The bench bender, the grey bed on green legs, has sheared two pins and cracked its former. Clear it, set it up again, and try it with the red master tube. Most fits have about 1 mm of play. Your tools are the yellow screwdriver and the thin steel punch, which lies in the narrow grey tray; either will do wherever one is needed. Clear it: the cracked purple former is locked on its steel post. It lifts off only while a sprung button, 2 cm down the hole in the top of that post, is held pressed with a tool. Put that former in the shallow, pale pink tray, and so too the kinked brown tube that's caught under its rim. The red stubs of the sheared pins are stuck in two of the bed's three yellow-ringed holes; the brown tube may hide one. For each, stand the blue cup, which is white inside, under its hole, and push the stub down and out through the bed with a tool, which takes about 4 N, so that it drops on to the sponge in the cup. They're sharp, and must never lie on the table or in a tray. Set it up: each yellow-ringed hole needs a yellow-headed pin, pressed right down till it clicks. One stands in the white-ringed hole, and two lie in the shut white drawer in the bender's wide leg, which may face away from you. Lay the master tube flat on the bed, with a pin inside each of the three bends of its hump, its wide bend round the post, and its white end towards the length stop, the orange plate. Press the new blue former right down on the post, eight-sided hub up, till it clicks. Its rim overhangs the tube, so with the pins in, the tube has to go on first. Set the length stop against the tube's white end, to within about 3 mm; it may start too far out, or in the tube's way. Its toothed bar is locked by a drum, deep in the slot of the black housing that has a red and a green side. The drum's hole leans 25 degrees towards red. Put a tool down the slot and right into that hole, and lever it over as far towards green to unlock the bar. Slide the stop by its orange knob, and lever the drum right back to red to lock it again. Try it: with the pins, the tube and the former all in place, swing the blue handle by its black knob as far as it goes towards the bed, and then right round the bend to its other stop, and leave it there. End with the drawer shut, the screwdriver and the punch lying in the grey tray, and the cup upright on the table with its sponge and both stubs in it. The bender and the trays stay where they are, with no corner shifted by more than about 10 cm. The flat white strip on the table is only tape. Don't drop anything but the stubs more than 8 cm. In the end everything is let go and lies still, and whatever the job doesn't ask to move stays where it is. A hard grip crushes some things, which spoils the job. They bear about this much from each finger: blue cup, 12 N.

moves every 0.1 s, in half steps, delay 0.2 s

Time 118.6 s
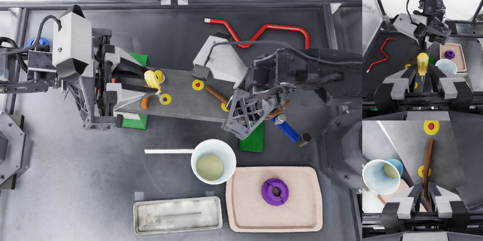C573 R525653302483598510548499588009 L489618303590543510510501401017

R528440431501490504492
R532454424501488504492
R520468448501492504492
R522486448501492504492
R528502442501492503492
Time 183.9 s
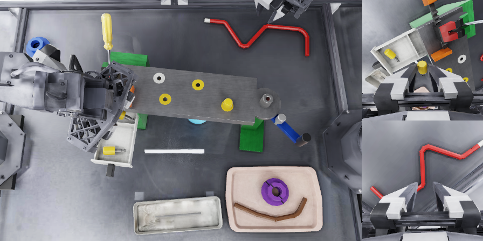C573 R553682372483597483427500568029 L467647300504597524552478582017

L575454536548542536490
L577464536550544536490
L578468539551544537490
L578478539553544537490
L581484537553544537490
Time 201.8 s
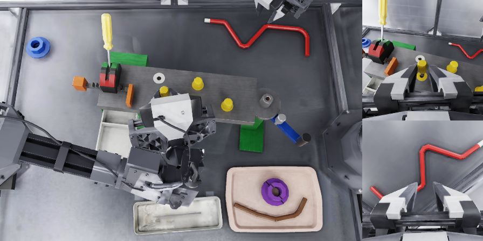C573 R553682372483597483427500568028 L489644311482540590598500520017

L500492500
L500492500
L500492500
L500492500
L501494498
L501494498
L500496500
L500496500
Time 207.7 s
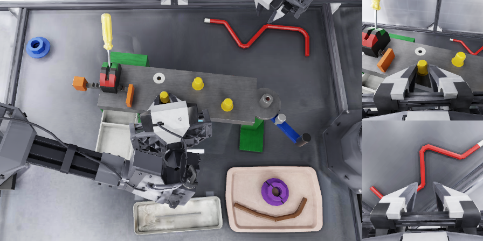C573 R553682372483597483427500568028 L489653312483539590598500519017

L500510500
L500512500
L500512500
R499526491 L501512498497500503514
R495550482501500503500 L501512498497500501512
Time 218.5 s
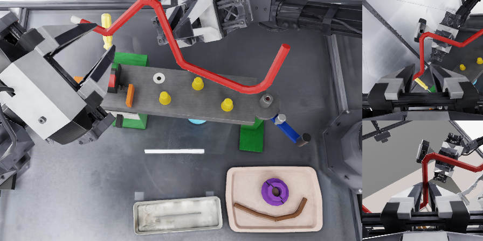C573 R497589308455437437415552508010 L475584305550530581562552442028

hold
L509506518
L518508531500502500500
L522512538
L517518539
L516520530
L514520523
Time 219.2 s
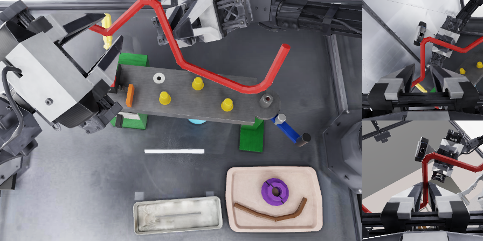C573 R497589308455437437415552508010 L478584309552530580563550441028

L510520516
L510522514500500506500
L512526514502500507500
L513526519502500507500
L514524517502500507500
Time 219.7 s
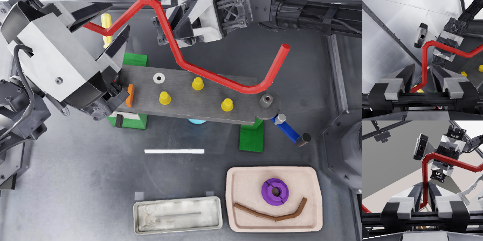C573 R497589308455437437415552508010 L480585312553530580563549440028

L512524514502500507500
L510524509502498507500
L508522507502498507500
L507524504501498509500
L507524504501500509500
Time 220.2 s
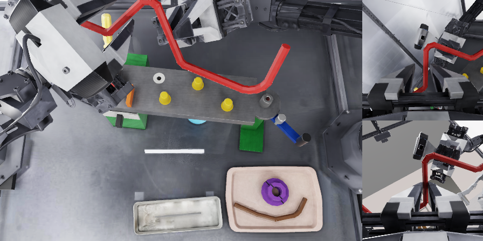C573 R497589308455437437415552508010 L481585314553530580563549440028

L507520504502500507500
L507520504502498507500
L505516504502498507500
L501510503
L499506502
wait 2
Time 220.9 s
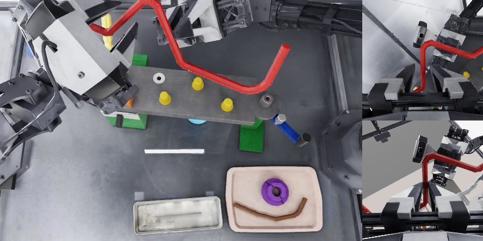C573 R497589308455437437415552508010 L482588315551531580562551441028

hold
hold
L501502503500500500473
L503502505500500500473
L501502503500500500486
L502500501498502499492
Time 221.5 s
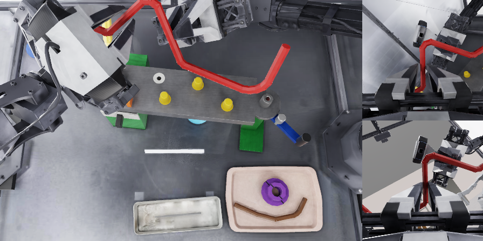C573 R497589308455437437415552508010 L482588315551531580562552441013

L502500501498502499492
L502498501500500500492
hold
hold
hold
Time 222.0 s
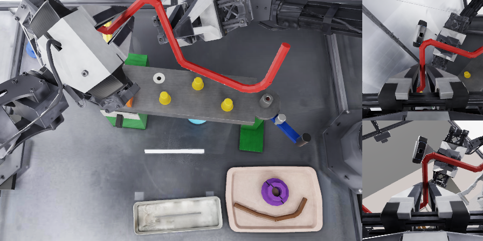C573 R497589309455437437415553508010 L482588316551531580562552441010

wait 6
R499498496500500500520
R499500497498500499520
R501498498500500500515
hold
L498496499
hold
L497496501
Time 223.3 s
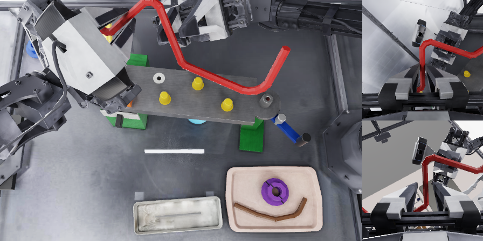C573 R497589308455436437415552508028 L482589315551532580561552441010

R522530530501500498500 L497496501
R545560558501502496500
R568572552510510476500
R578576532519518453500
R587560495526520441500 L496502486489498501492
R589552475530520436500 L494506473478496504492
R587554470529520432500 L503518471467492506492
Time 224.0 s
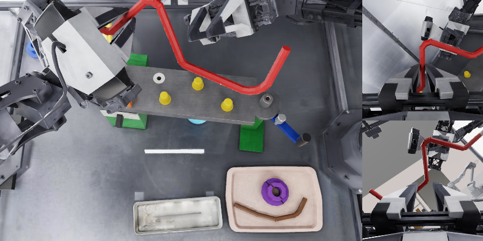C573 R508600314441451436426566517028 L482589315551532580562552441010

R585558474529522432500 L518534476461492511492
R586560478529522432500 L524542484458490514492
R586562480531522432500 L524544491457490516492
R586562480529524432500 L523544494458488514492
R586560480531522432500 L523544493458488514492
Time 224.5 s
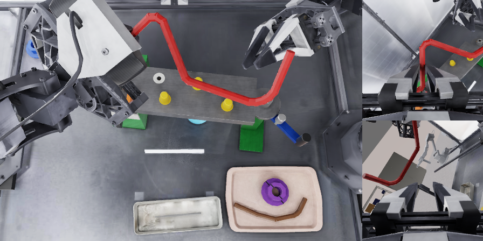C573 R527609305420502440471586543028 L484593311543554572564539433010

R587560483529522432500 L526548491456490514492
R589560483529522432500 L527550494456490514492
R588560485529522432500 L528558498456490514492
R587558481529520432500 L530566499456490514492
R584554480529518434500 L532578504456492514492
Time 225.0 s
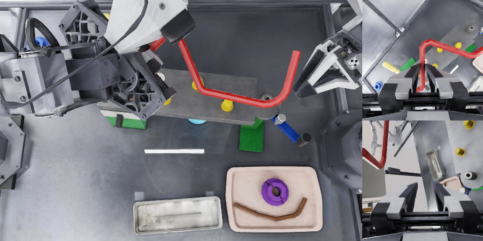C573 R546620298427555461523574563028 L488604310531578555568522430010

R582548484529516434500 L535588509457490512492
R577542486528514437500 L536600518461490511492
R573540487528514437500 L537604522464492508492
R566536489528512444500 L535606521469494505492
R560534489525510447500 L530610520473494506492
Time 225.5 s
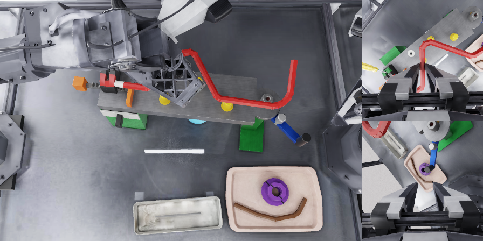C573 R565633291459590485563539567028 L495622313519593531572508431010

R552530493524510451500 L518600510482496505492
R550532493521510452500 L508592502488498505492
R528524498515506465500 L503558497493500502492
R510516503508502480500 L499528496
R496512507506502487500 L499510497
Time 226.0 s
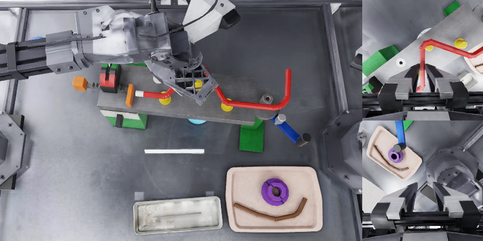C573 R579639287491600501576507565028 L500643317516597519574501433010

R494512506504502489500 L496506501
R492510504503502490500 L496506499
R492510504503502490500 L496506499
R494508505502502492500
R497504503
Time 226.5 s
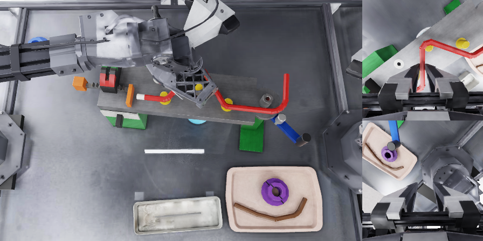C573 R580640287496600503576501565028 L500645316515597518574500433009

hold
hold
hold
hold
hold
